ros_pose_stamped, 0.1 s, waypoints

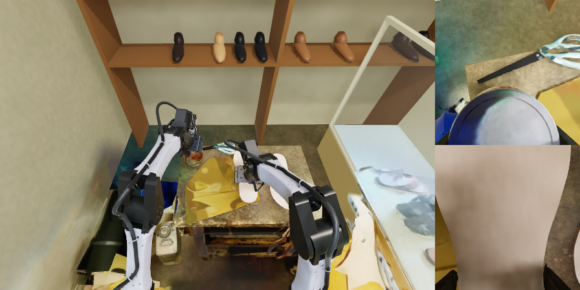R 430 -119 84, 41 -1 -91, -4 -100 -1, 74. L 569 120 138, 57 -12 -82, -22 -98 -1, 76. Camera -45 5 823, 66 0 -75, 0 -100 0
right_pose: {position: {x: 0.4302, y: -0.1186, z: 0.0842}, orientation: {x: -0.978, y: 0.022, z: -0.209, w: 0.001}}
right_gripper: {position: 0.0743}
left_pose: {position: {x: 0.5688, y: 0.1197, z: 0.1383}, orientation: {x: 0.947, y: -0.106, z: 0.302, w: 0.029}}
left_gripper: {position: 0.0758}

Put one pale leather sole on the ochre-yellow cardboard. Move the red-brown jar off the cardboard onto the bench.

right_pose: {position: {x: 0.4319, y: -0.0751, z: 0.0624}, orientation: {x: -0.971, y: 0.119, z: -0.208, w: -0.027}}
right_gripper: {position: 0.0341}
left_pose: {position: {x: 0.5769, y: 0.1336, z: 0.1117}, orientation: {x: 0.950, y: -0.097, z: 0.296, w: 0.025}}
left_gripper: {position: 0.0347}
